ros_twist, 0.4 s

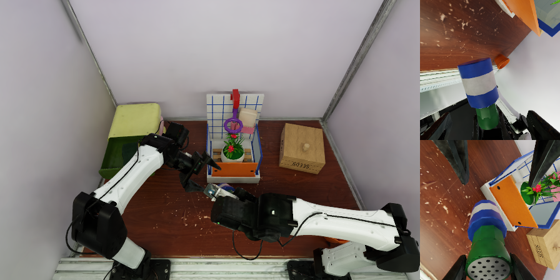R 164 -6 240, 65 17 -74, 69 -54 48, 46. L 244 67 234, -14 -77 -62, 59 -57 57, 85. Camera -117 54 883, 63 2 -78, 1 -100 -1

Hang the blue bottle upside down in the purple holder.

right_twist: {linear: {x: -0.001, y: 0.000, z: 0.002}, angular: {x: -0.01, y: 0.00, z: 0.00}}
right_gripper: {position: 0.034}
left_twist: {linear: {x: 0.004, y: -0.011, z: 0.008}, angular: {x: 0.04, y: 0.08, z: 0.03}}
left_gripper: {position: 0.086}
